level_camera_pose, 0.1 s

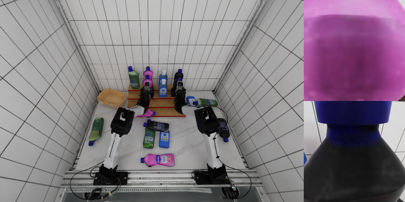R 216 721 758, 12 6 99, 99 -3 -12, 69. L -35 720 756, 5 4 100, 100 1 -5, 64. Camera 889, 0 76 64, 100 1 0
R554680439512506599599497488069 L491680439505504600600501495064

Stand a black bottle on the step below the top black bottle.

R555683440511507599599498489056 L492683439507504600600500493048
